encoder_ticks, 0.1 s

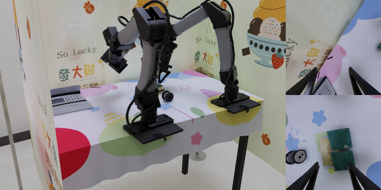R joints 28 104 70 -48 -22 -46, 285 -10 61, -5 41 -91, 96 -23 -15, 69. L joints 0 78 45 -8 16 59, 383 184 137, 73 -27 -63, -67 -49 -56, 75. Camera -823 785 523, 78 -50 -37, -54 -84 0
2361,3228,2849,1500,1792,1528,69,2046,2937,2565,1958,2226,2723,75

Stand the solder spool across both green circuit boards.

2409,3181,2861,1440,1858,1739,68,2046,2937,2565,1958,2226,2723,76
